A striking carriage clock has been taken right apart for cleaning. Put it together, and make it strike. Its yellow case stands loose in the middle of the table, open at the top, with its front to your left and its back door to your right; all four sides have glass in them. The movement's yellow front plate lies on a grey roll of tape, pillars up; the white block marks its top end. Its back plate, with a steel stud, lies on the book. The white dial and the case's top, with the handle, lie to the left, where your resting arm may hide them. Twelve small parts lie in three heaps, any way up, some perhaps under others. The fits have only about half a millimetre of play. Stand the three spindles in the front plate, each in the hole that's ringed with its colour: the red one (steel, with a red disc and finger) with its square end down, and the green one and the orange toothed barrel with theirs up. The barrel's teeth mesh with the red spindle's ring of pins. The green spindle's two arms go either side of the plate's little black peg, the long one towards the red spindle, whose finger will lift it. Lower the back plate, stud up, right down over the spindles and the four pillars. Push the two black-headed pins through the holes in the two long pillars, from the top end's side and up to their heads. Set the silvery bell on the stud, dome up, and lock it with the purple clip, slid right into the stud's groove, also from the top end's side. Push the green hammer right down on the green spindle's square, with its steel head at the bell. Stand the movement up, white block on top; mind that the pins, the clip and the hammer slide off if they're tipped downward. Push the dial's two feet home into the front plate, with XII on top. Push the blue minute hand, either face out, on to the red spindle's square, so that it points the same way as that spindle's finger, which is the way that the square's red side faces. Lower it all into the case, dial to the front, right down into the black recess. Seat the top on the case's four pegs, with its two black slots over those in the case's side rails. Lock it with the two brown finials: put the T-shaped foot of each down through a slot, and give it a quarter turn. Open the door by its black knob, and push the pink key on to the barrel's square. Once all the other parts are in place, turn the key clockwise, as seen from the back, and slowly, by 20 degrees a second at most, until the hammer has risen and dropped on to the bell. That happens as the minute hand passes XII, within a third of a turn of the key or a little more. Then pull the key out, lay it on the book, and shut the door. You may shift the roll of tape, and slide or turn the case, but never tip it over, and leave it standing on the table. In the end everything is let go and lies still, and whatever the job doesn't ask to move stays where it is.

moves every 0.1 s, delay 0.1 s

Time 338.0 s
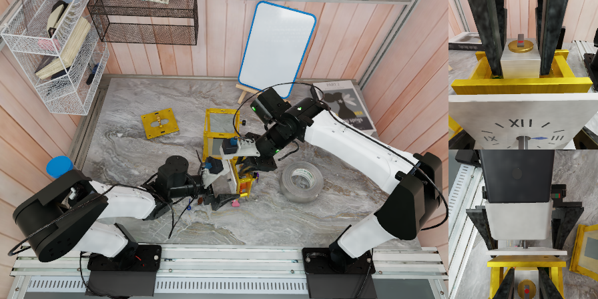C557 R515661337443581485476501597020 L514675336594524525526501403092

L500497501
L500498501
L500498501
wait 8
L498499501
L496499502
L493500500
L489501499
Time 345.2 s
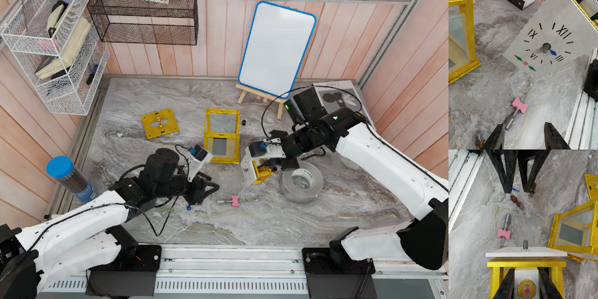C557 R528658340437577502475477594020 L499675333576557532559461429038

R504502501 L433563469456444556500
R503501502 L432561473470450553500
R502502502 L432553479482457547500
R502502502 L442538486492471534500
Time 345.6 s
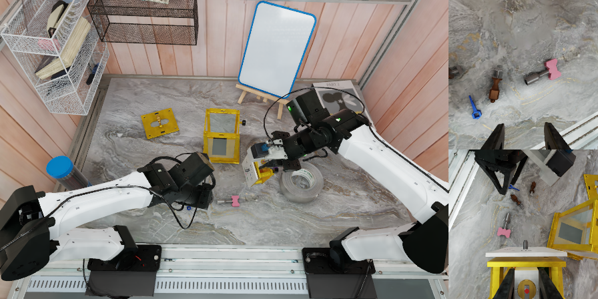C557 R529658340436577503475476594020 L489691326524594524596480482038

R502502502 L457525492496482522500
R502501502 L469515494498491515500
L475512493498495512500
L476512491497498511500
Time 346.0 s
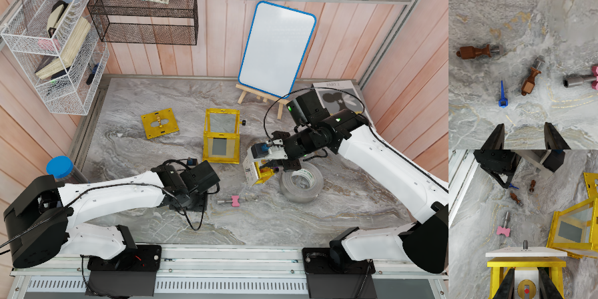C557 R530658341437578504476475594020 L484694327511596526599490496038

L477512490496499511500
L477512489496500511500
L477512489496500511500
L479512490496500510500
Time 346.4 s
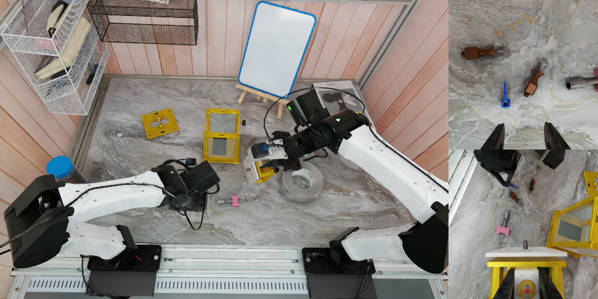C557 R530658341438578504476475594020 L483695327510596526600491497038

L482510491496500508500
L487507493497500506500
L494503496498500503500
L498501499
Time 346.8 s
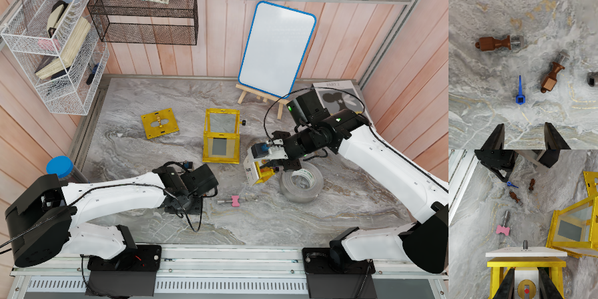C557 R530658341438578504476475594020 L479697325502597524600498497038

hold
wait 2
L501502501
L501505502
L501513503
